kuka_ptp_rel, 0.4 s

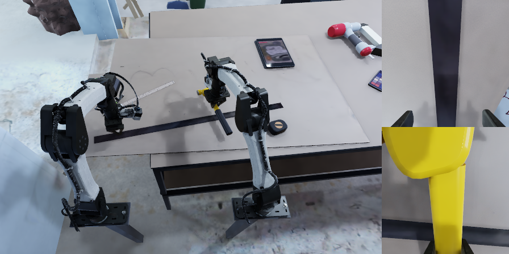R joints 16 140 127 -76 0 -2, 461 -167 62, 2 1 -100, 31 -95 0, 23. L joints -6 109 83 -65 0 73, 346 263 79, -2 0 -100, -98 -18 2, 67. Camera -190 -22 888, 54 -3 -84, -4 -100 1

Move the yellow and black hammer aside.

R: PTP_REL {A1 -0.12, A2 0.16, A3 -0.23, A4 0.26, A5 -0.29, A6 -0.01}
R: GRIP(12.5)
L: GRIP(65.8)
